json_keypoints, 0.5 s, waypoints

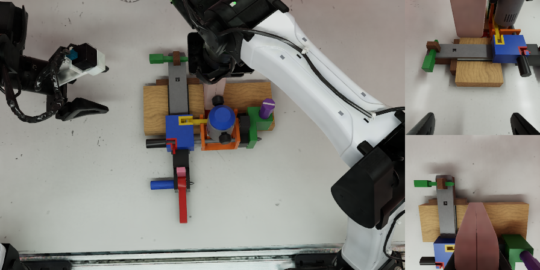R 347 -60 169, 25 1 -97, 2 -100 0, 31. L 331 148 106, 4 -81 -58, -100 -5 0, 76. Camera 0 0 854, 31 -5 -95, -3 -100 4
{"right": {"points": [317.2, -60.9, 284.7, 346.5, -34.7, 168.6, 347.7, -85.5, 168.5]}, "left": {"points": [326.4, 245.4, 175.6, 282.9, 145.3, 106.4, 378.7, 149.9, 106.0]}}

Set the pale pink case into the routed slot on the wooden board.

{"right": {"points": [317.0, -60.1, 274.2, 346.4, -38.3, 157.9, 347.1, -82.0, 158.1]}, "left": {"points": [327.1, 245.7, 175.5, 282.9, 145.9, 106.4, 378.7, 150.2, 105.4]}}
